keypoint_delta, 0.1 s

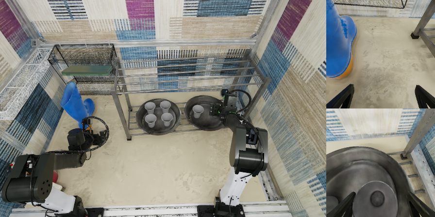R 310 771 626, 6 63 77, 100 0 -8, 81. L -374 810 497, 8 48 87, 100 -8 -5, 93. Camera 885, -1 78 63, 100 1 0

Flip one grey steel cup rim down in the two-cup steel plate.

R495502500501502497492504499
